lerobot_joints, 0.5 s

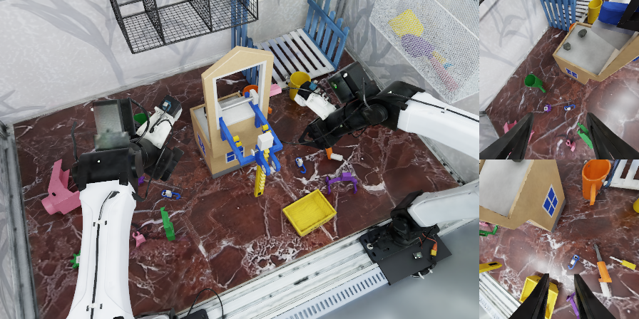R joints 18 70 53 -43 -14 0, 276 -169 151, 40 39 -83, 41 -88 -22, 36. L joints -15 75 72 -47 14 38, 330 172 243, 55 -40 -73, -77 -58 -26, 76. Camera -105 181 857, 47 -21 -86, -40 -92 0
{"right_j1.pos": 18.2, "right_j2.pos": 70.2, "right_j3.pos": 53.3, "right_j4.pos": -42.8, "right_j5.pos": -14.5, "right_j6.pos": 0.4, "right_grip.pos": 39, "left_j1.pos": -14.7, "left_j2.pos": 74.5, "left_j3.pos": 72.4, "left_j4.pos": -47.1, "left_j5.pos": 14.3, "left_j6.pos": 37.6, "left_grip.pos": 83}

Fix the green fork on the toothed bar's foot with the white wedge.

{"right_j1.pos": 8.6, "right_j2.pos": 82.4, "right_j3.pos": 60.1, "right_j4.pos": -49.6, "right_j5.pos": -14.9, "right_j6.pos": 28.4, "right_grip.pos": 40, "left_j1.pos": -19.3, "left_j2.pos": 85.2, "left_j3.pos": 75.7, "left_j4.pos": -67.2, "left_j5.pos": -3.2, "left_j6.pos": 62.1, "left_grip.pos": 84}
